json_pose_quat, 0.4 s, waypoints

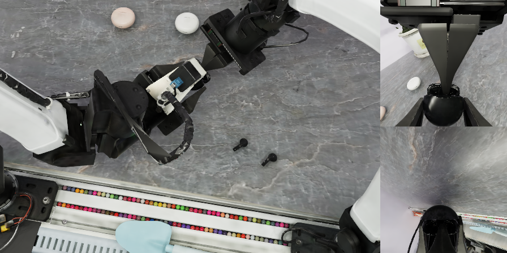R 241 -17 113, -17 56 -81, -60 -71 -36, 0. L 225 7 98, 82 -51 -25, -57 -73 -38, 49. Camera -148 -61 695, 43 8 -90, 17 -99 0
{"right": {"position": [0.241, -0.017, 0.113], "rotation": [0.252, -0.909, 0.283, 0.174], "gripper": 0.000}, "left": {"position": [0.225, 0.007, 0.098], "rotation": [0.046, 0.701, -0.365, 0.610], "gripper": 0.049}}

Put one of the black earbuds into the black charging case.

{"right": {"position": [0.242, -0.049, 0.119], "rotation": [0.239, -0.913, 0.291, 0.158], "gripper": 0.015}, "left": {"position": [0.225, 0.006, 0.100], "rotation": [0.049, 0.700, -0.363, 0.613], "gripper": 0.006}}
